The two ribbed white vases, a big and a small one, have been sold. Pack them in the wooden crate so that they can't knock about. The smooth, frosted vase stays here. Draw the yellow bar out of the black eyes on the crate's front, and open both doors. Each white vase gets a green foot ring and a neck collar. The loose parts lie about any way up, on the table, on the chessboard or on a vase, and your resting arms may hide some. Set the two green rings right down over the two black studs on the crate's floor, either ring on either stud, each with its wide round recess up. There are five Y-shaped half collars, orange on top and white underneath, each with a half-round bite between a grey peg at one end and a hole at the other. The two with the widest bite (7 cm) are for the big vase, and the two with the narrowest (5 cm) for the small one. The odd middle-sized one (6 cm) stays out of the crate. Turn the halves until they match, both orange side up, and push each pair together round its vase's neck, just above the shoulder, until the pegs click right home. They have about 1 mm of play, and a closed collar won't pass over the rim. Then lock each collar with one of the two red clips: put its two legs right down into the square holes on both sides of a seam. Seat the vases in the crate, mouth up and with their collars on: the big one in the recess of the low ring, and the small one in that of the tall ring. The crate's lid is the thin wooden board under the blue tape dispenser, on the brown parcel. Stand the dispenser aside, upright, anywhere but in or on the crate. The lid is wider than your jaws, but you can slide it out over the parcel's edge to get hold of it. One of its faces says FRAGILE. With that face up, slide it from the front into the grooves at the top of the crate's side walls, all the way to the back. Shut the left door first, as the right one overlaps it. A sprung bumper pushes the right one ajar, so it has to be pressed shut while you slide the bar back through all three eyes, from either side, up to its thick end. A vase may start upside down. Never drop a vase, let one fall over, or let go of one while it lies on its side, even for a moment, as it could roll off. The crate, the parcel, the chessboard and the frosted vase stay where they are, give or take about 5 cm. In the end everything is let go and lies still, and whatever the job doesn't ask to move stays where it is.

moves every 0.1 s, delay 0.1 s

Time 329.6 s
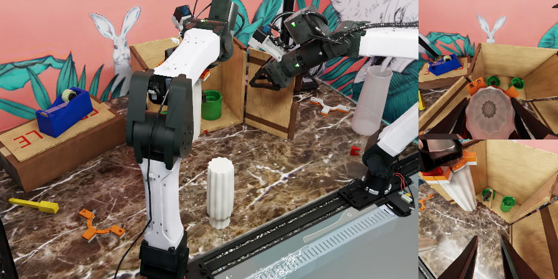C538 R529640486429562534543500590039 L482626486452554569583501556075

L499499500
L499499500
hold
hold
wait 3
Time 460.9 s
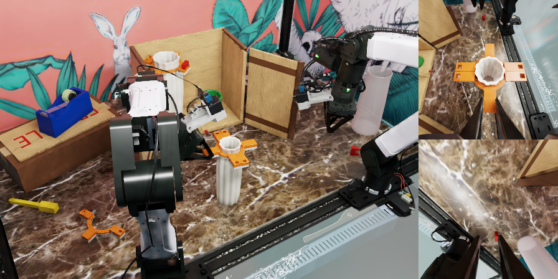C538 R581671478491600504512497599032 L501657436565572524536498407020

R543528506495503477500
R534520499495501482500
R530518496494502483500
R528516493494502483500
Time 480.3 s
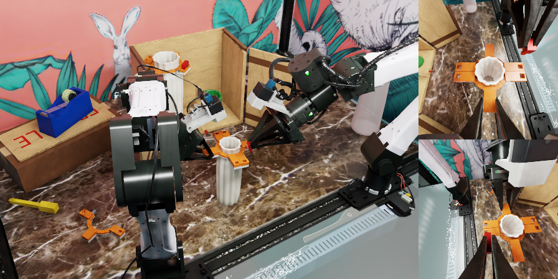C538 R523647429419552472471506596010 L501657436565572524536498407020

R479470487496494525490
R483471492497496522490
R487479495497498519490
R490480497498498516490
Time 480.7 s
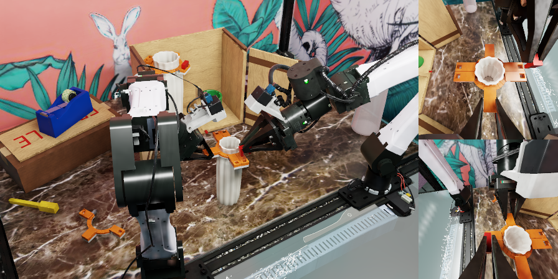C538 R519648427415541468467504594010 L501657436565572524536498407020

R491479497498499515490
R492478496498498514490
R493480496499498513490
R494483497499498511490
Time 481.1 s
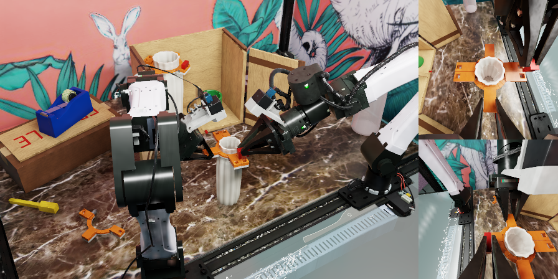C538 R518649427413539468467504594010 L501657436565572524536498407020

R495484496499498511490
R495484496499498510490
R495484496499499510490
R495482497499499509490
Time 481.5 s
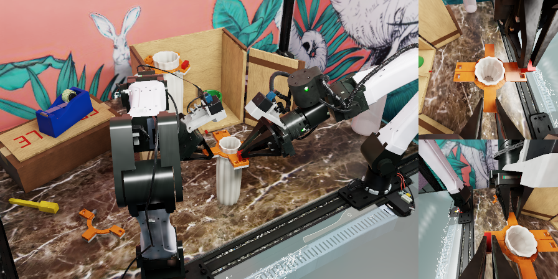C538 R518651427414538468466503594010 L501657436565572524536498407020

R495482497499499509490
R494482498499499509490
R494482498499499509490
R494482498499499509490
R495482497499499509490
R495482497499499509490
R495482497499499509490
R495482498499499509490
R495482498499499509490
R495482497499499509490
R495482497499499509490
R495482497499499509490
R495482498499499509490
R495482498499499509490
R495482498499499509490
R495482497499499509490
R495482497499499509490
R495483497499499509490
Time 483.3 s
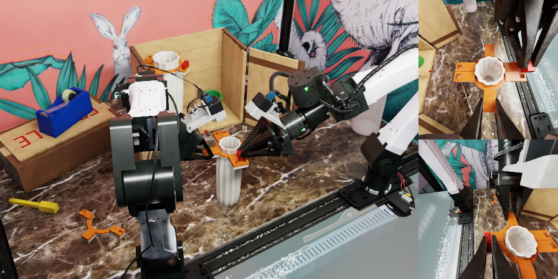C538 R518650427413538468466503594010 L501657436565572524536498407020

R495483498499499508490
R495484498499499508490
R495484498499499508490
R495484498499499508490
R496484498499499508490
R496483498499499508490
R496484497499499508490
R496484497499499508490
R496483498499499508490
R495483498499499508490
R495483498499499508490
R496483498499499508490
R496483498499499508490
R496483497499499508490
R496483497499499508490
R496483498499499508490
R495483498499499508490
R495483498499499508490
R496483497499499508490
R496483498499499508490
R496483498499499508490
R495483498499499508490
R496483497499499508490
R496483497499499508490
R496483498499499508490
R495483498499499508490
R495483498499499508490
R496483498499499508490
R496483498499499508490
R496483498499499508490
R496483497499499508490
R496483497499499508490
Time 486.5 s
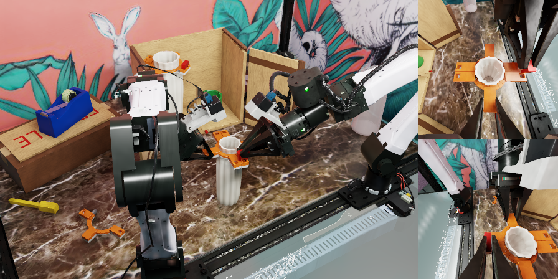C538 R518650427413537468466503594010 L501657436565572524536498407020

R496485498499499508490
R496486499499499507490
R497487499499499506490
R497487498499499506490
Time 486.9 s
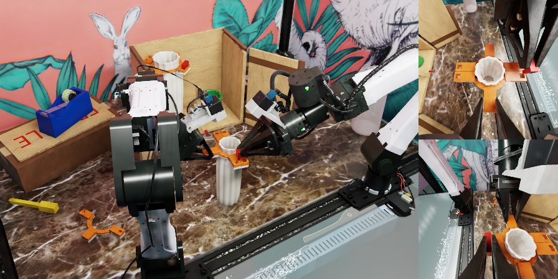C538 R518649427413536467466503594010 L501657436565572524536498407020

R497487498499499506490
R497487498499499506490
R496485498499499508490
R495482497499499510490
R495483498499499511490
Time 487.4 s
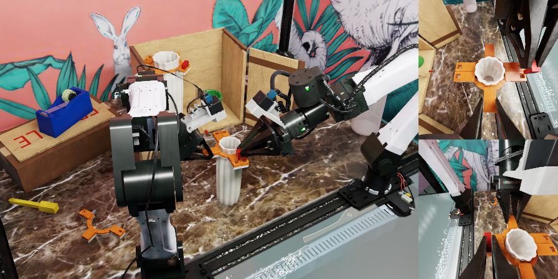C538 R518649426412535467465503594010 L501657436565572524536498407020

R496485498499499510490
R496487498498499509490
R496487498498499509490
R496488498498499509490
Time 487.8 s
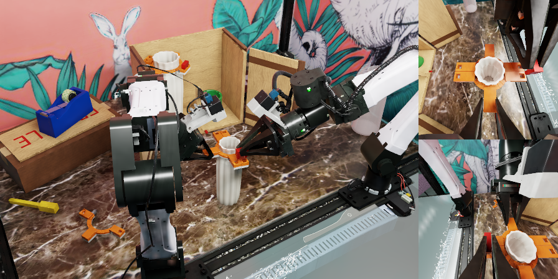C538 R517648426411531466465502594010 L501657436565572524536498407020

R496489499499500509490
R496488499499500508490
R496488500499500509490
R497490500499500507490
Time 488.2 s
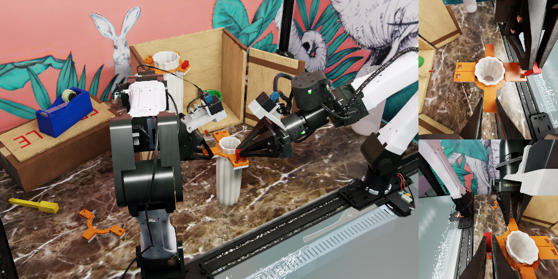C538 R517649426411529466465501593010 L501657436565572524536498407020

R498494500499500506490
R498495500499500505490
R498493500499500505490
R497491500499500505490
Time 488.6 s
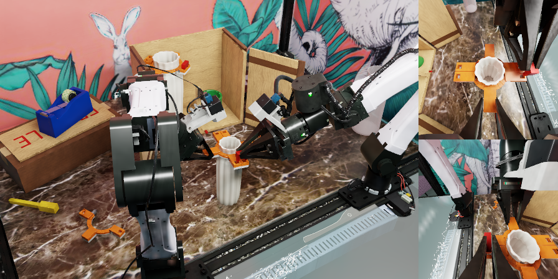C538 R517651426411529466465501593010 L501657436565572524536498407020

R497488500499500505490
R497488500499500505490
R497488500499500505490
R497488500499500505490
R497488500499500505490
R497489500499500505490
R498491500499500504490
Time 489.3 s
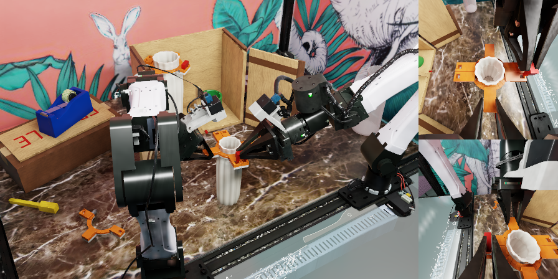C538 R517650426410528466464501593010 L501657436565572524536498407020

R498493500499500503490
R499496500
R499497500
R499497500
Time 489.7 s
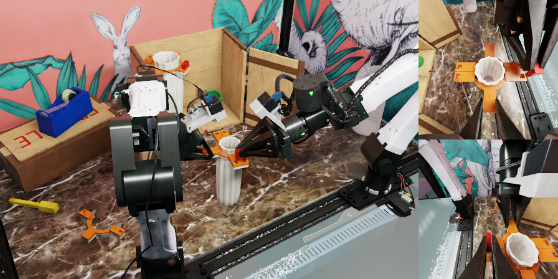C538 R517649426410525465464500593010 L501657436565572524536498407020

R499498500
hold
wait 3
R499502501
R498505502
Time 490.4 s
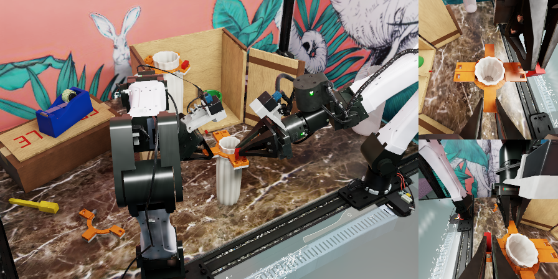C538 R517648426409525465464500593010 L501657436565572524536498407020

R499506499500501500490
R500507497
R504503497
R506498498499501501490
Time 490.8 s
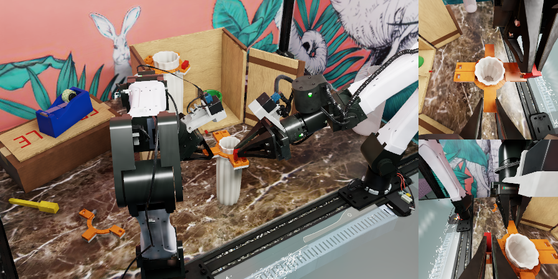C538 R516649426409524466465500593010 L501657436565572524536498407020

R507499500
R506499502499500500490
R502501503
R498503504
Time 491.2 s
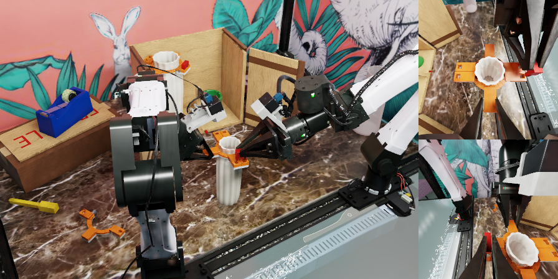C538 R517649426409523465464500593010 L501657436565572524536498407020

R496500503500500500490
R494497502500501501490
R494495499
R494492497500502502490
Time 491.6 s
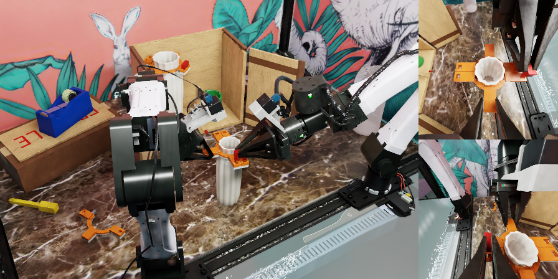C538 R516650427409525466465501594010 L501657436565572524536498407020

R499493498500502502490
R504495500
R502499500
R501504500500501501490
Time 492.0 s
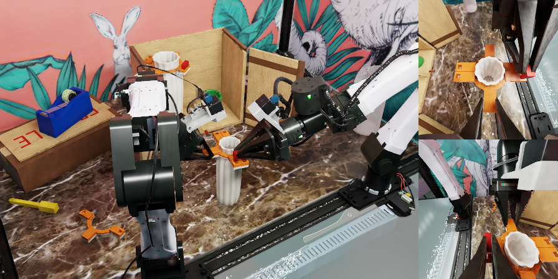C538 R516650427409524467466501594010 L501657436565572524536498407020

R500509499500501499490
R500512499500501497490
R501500499500501499490
R502489499500501500490
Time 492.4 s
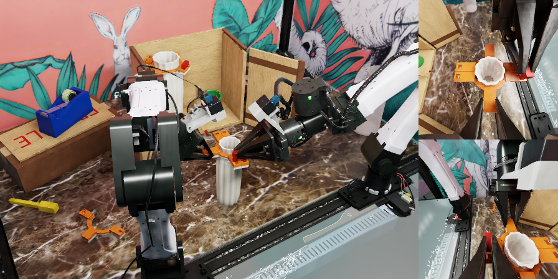C538 R516651427409523467466500594010 L501657436565572524536498407020

R502493499
R502496498500500500490
R501501498
R501504497500499499490
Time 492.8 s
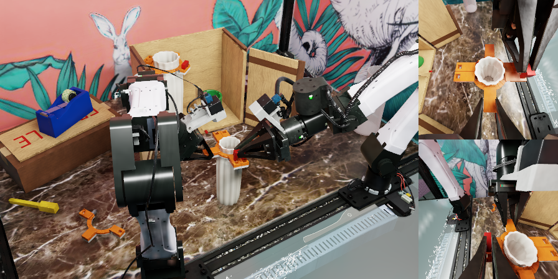C538 R516650427409523467466500594010 L501657436565572524536498407020

R501505498
R501505498
R501504498
R501503498
R501503498
R502503498
R502503498
R502503498
R502503498
R502503498
R502503498
R501503498
R501502498
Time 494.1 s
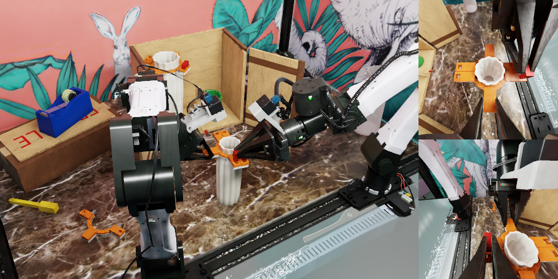C538 R516651427409524467466500594010 L501657436565572524536498407020

R501502498
R503503498
R504504498501500497490
R505501498
R506499498500500498490
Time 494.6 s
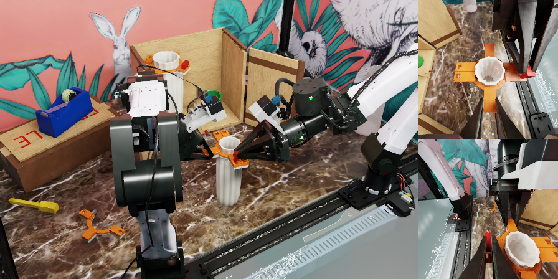C538 R516651426409523466465500594010 L501657436565572524536498407020

R505497498
R503495499
R499497499500501500490
R495498500
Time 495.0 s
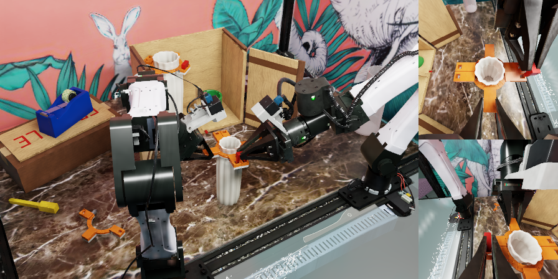C538 R518650425409524465464500593010 L501657436565572524536498407020

R497496500499502501490
R499493500499502502490
R503496501499501501490
R505500503499499500490
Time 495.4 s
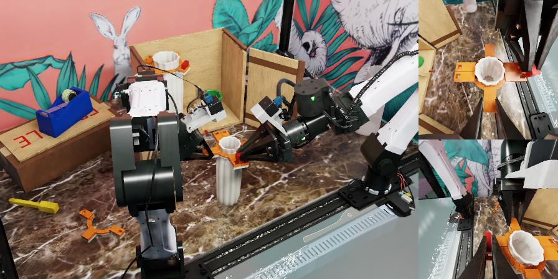C538 R517651425409524465465501593010 L501657436565572524536498407020

R501500504
R496499505499500500490
R493495503500502501490
R491491501500502502490
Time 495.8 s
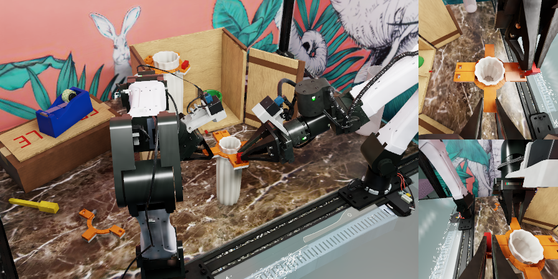C538 R518651425410523464464501593010 L501657436565572524536498407020

R495492501500503502490
R500494503499503501490
R500501503500503500490
R499506502500502499490
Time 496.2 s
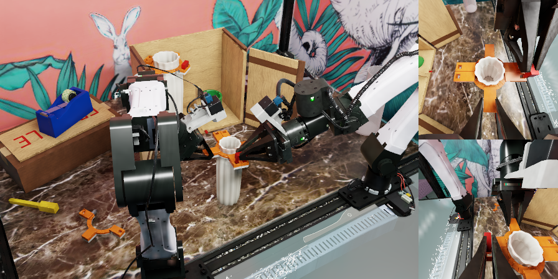C538 R517651426409523465465501594010 L501657436565572524536498407020

R499511502500502497490
R499509501
R498501500
R496494500
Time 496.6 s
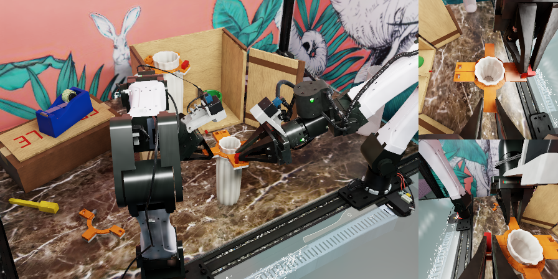C538 R517652426409524466465501594010 L501657436565572524536498407020

R498497499500500499490
R499499499501499500490
hold
hold
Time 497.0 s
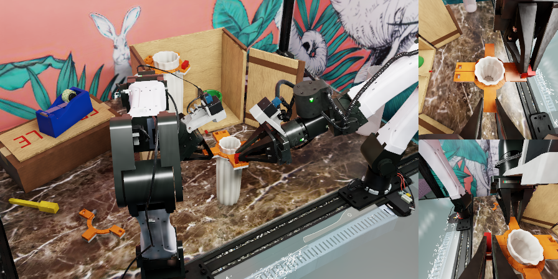C538 R517652426409524466465501594010 L500657436565573524536499407020

hold
hold
hold
hold
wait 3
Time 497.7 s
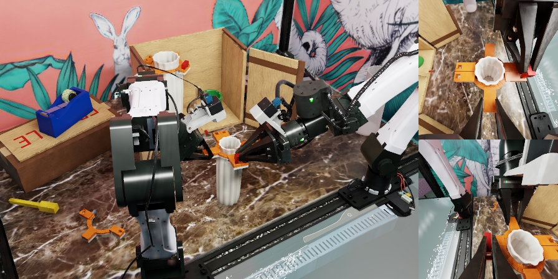C538 R517652426409524466465500594010 L500657436564573524536498407020

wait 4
R499500500501500500490
R499502501
R500504501
R500506501502500500490
R501508501
R501510501
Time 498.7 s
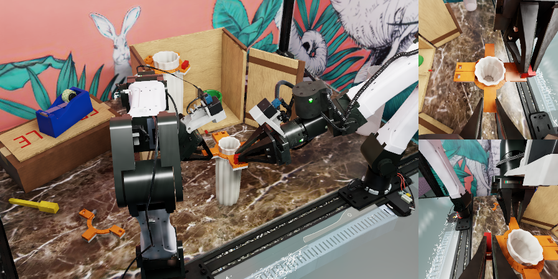C538 R516652426409524466465499594010 L500657436564573524536498407020

R501509500 L502499501
R502508499 L502498501
R501498499 L502498501
R500488500499501500490 L503498501
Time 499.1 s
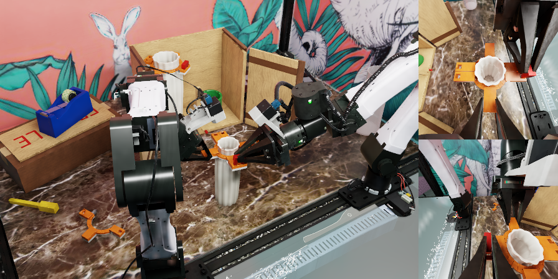C538 R516653426409524466465498593010 L500658436563574524536499407020

R500492500 L503498501
R501496500 L503498501
R501499501 L503498501
L503498501
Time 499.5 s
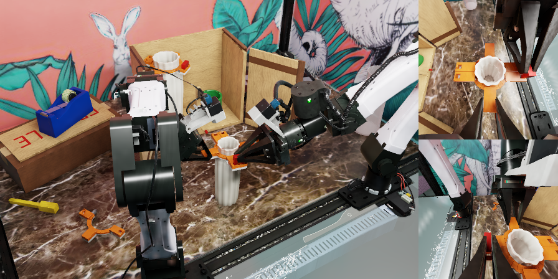C538 R516652426409525466465499593010 L500658436563574524537499407020

L502498501
L502498501
L502498501
L502498501
L502498501
L502498501
L502498501
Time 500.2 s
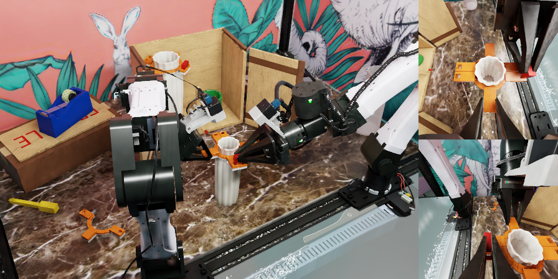C538 R516652426409524466465499594010 L500658436564573524537498407020

L502498501
L502499501
L502499501
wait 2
R499496500
R498492501501500502490
R498491503
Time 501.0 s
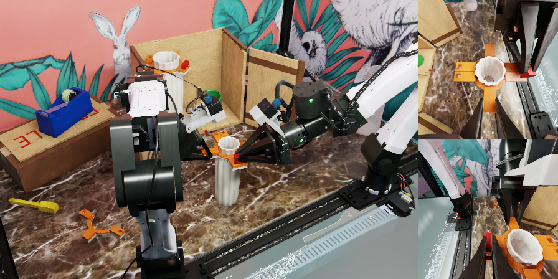C538 R516652426409524466465499594010 L500657436564573524537498407020

R497490505501501503490
R496489504500500503490
R496488502500499504490
R496489502500499504490
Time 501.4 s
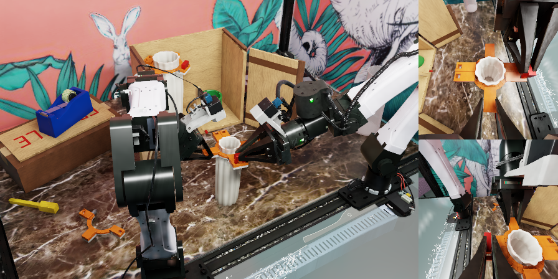C538 R517652426409524466465499594010 L500657436564573524537499407020

R496489501501499504490
R499492502501499503490
R501496502
R501497501501501502490
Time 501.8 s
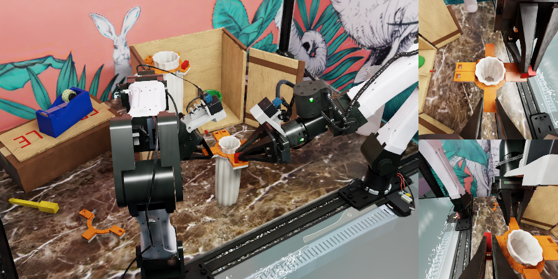C538 R517652426409523466465499594010 L500657436565572524537499407020

R500499500
R496499500 L498501498
R492499499 L498501498
R492499500501500501490 L498501498
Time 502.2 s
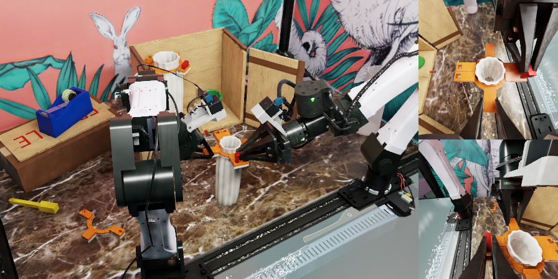C538 R517651426409523466465499594010 L501657436565572524536499407020

R493499502501499501490 L498501498
R498499503
R502500504501500500490
R500500502
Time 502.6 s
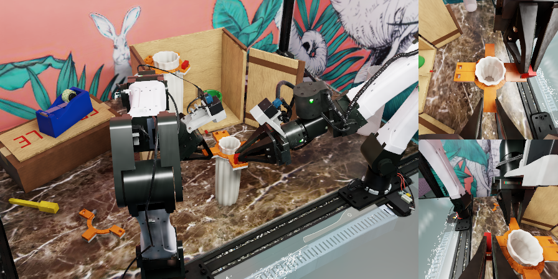C538 R516652426409523466465499594010 L500657436564573524536499407020

R498500501501502501490
R497504501501502499490
R497507502
R497508501
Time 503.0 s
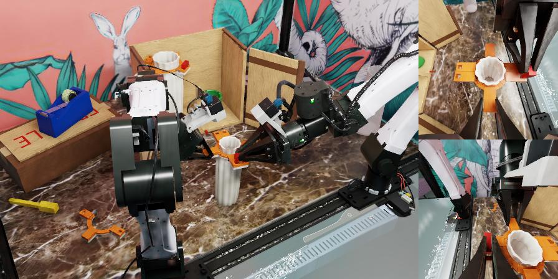C538 R517652426409522466465499594010 L500657436564573524536499407020

R497505501501500499490
R498502501
R498502501
R498503501
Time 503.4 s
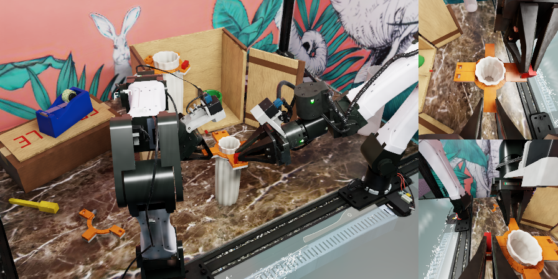C538 R516652426408522466465499594010 L500657436564573524537499407020

R498503501
R498503501
R498503501
R498503501
R498503501
R498503501
R498502500
R499502500
R499502501
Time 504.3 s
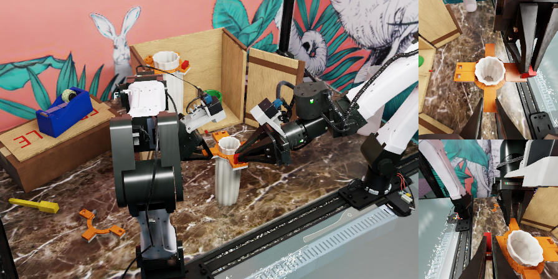C538 R516652426409522466465499593010 L500657436564573524536498407020

R498502502
R498502502
R499502501
R499502500
R499502500
R499496500500500501514
R498490500500500503512
R498491499500500503510
R499493500 L496504501501500504490
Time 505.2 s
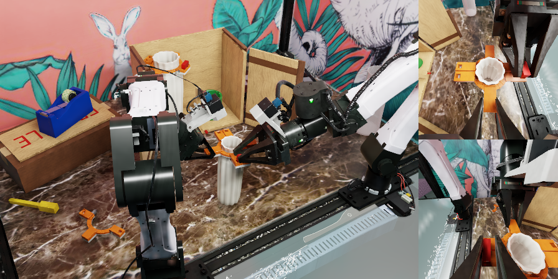C538 R516651425409522466464499593022 L502656435568570523536496407020

R500495500 L494506502501500505490
R500495501 L493506502501500506490
R500495501 L493506501501500506490
R500496501 L493506501501500505490
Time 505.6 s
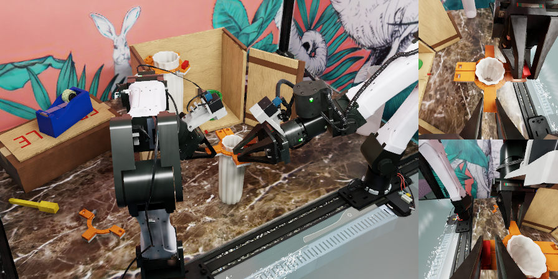C538 R516651425409521466464499593022 L502656436568569524536496407020

R500496500 L493506501501500506490
R500495500 L493506501500500505490
R500495501 L493506501500500505490
R500496501 L493506501501500505490
R500496501 L493506501500499505490
R500495500 L493506501500500505490
R500496500 L493506501500500505490
R500496501 L493506501501500506490
R500496501 L493506501500500505490
R501497501500501500507 L493506501500500505490
R502499501500501499507 L493506501500500506490
R503501500500501497500 L493506501500500505490
R505502499501500496500 L493506501500500505490
R505497499501500496500 L493506501500500505490
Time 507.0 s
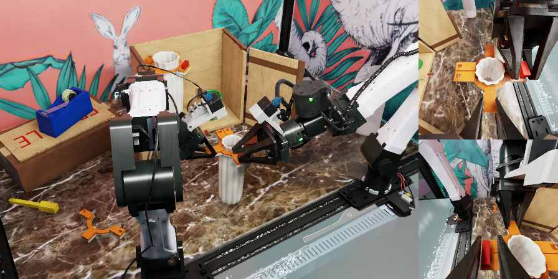C538 R516651426409522466465499594028 L502656436568569524536496407020

R505492499 L493506501500500505490
R506490498500499497500 L493506501500500505490
R507491497500499496500 L494505501500500505490
R516491502500499497520 L494505501500500505490
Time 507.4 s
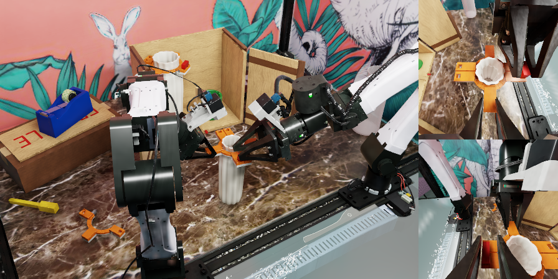C538 R516648426409526466465499594028 L502656436568570523536497407020

R523491505500499498520 L495504500500500505490
R526491508500499499510 L496503500500499504490
R521496506 L496503500500499503490
R520498506500499499512 L496503501500499503490
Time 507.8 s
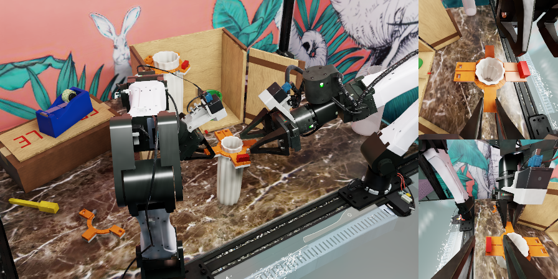C538 R521642427409523466465499594048 L502656436567571523536497407020

R520496504500499501512 L496502501500499503490
R516493503500499503506 L496502500500500503490
R510496501500499503500 L496502501500499503490
R505506500 L496502500
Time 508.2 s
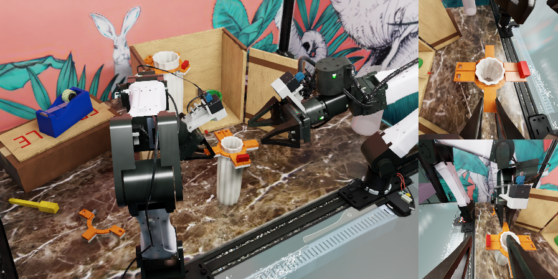C538 R526637428408519466465498594059 L501656436567571523536497407020

R503510500 L497502500
R503510500 L496502500
R503510500 L496502501
R503510500 L496502501
R503510500 L497502500
R503508500 L496502500
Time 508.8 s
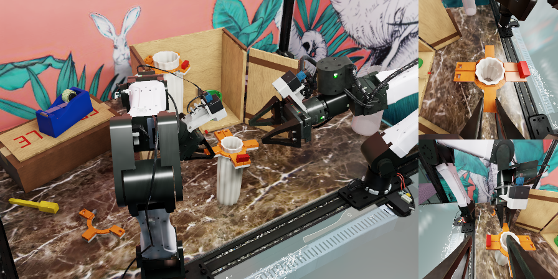C538 R526637428408519466465498594059 L501656436567571523536497407020

R502504500 L496502501
L496502501
L497502500
L496502501
L496502501
L496502501
L497502500
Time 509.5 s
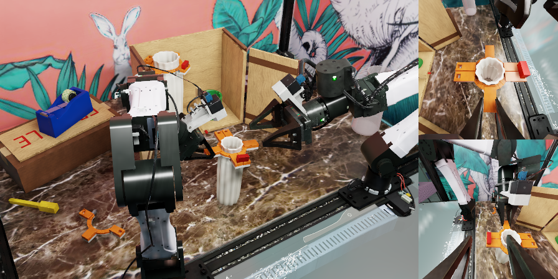C538 R526639428408520465464498593059 L501656436567571523536497407020

L496502500
L497502500
L497502500
L497503501500500502521
